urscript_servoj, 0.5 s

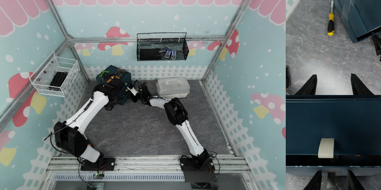R joints 36 145 108 10 -22 -11, 510 143 59, 46 78 -43, 86 -51 0, 43. L joints -24 88 85 -72 -23 -54, 318 237 208, 37 27 -89, 56 -83 -1, 58. Camera -136 30 859, 63 0 -78, 0 -100 0
servoj([0.6330, 2.5340, 1.8887, 0.1782, -0.3766, -0.1843]) # right
rq_move(135) # right
servoj([-0.4261, 1.5302, 1.4833, -1.2562, -0.4093, -0.9416]) # left
rq_move(96) # left

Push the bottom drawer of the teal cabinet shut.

servoj([0.6601, 2.6688, 2.1310, 0.0399, -0.3403, -0.1753]) # right
rq_move(95) # left
